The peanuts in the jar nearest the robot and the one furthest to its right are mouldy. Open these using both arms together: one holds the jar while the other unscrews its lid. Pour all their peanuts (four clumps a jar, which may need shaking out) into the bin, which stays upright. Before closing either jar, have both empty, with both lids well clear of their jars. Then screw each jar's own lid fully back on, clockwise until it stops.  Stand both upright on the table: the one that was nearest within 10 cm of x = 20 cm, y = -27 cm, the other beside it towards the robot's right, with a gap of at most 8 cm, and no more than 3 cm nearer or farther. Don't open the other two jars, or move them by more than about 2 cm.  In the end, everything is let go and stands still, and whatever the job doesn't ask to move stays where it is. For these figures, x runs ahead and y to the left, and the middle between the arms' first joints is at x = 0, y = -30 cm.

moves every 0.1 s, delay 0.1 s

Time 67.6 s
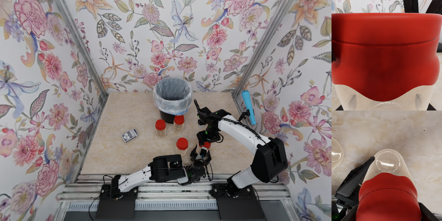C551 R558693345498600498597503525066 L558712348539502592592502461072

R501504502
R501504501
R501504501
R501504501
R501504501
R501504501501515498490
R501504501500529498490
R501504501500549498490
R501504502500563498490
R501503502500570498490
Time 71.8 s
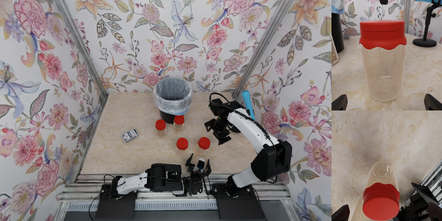C551 R568683349498600498545499411094 L551710332539501592592503461094

R503491501502498498500 L500494500
R503492501502498498500 L501494500
R502495500 L502494500
R501497499 L502494499
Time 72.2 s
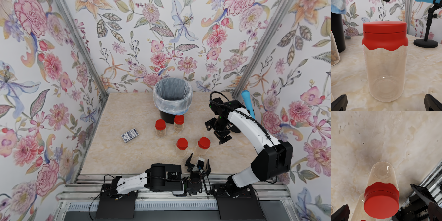C551 R568681349499600499546499411094 L551709332538501592592502462094

L502496499
L501499499
hold
hold
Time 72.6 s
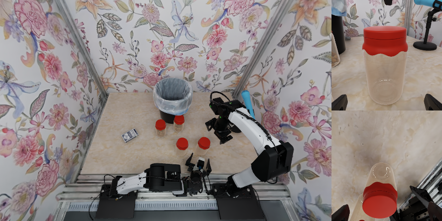C551 R569680349500600499547499412094 L551708332538501592592501462094

hold
hold
hold
hold
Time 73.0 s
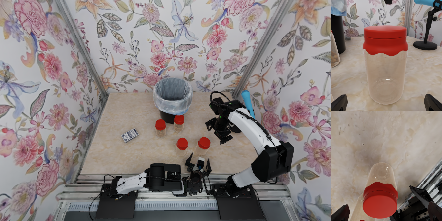C551 R569680349500600499547499412094 L551708332538501592592501462094

hold
hold
hold
hold
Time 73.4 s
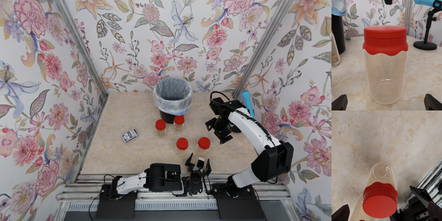C551 R569680349500600499547499412094 L551708332538501592592501462094

hold
hold
hold
hold
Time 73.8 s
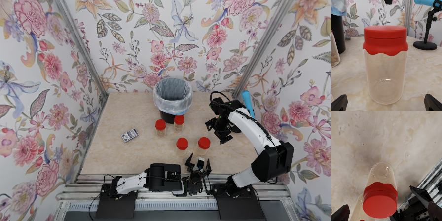C551 R569680349500600499547499412094 L551708332538501592592501462094

done
